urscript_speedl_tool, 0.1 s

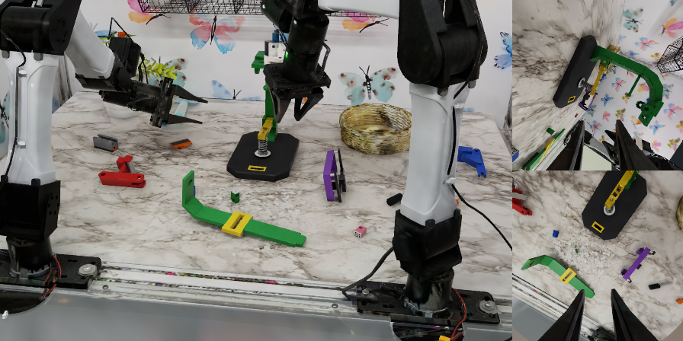R 55 431 995, -16 96 24, 92 6 38, 35. L -121 501 1166, 93 34 14, 26 -87 41, 37. Camera 617, 0 48 88, 100 0 0

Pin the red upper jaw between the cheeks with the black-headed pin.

speedl(in_tool([-0.056, 0.087, 0.025, -0.22, 0.06, 0.47]), a=5) # right
rq_move(159) # right
speedl(in_tool([-0.012, -0.063, -0.120, 0.28, 0.30, -0.34]), a=5) # left
rq_move(150) # left
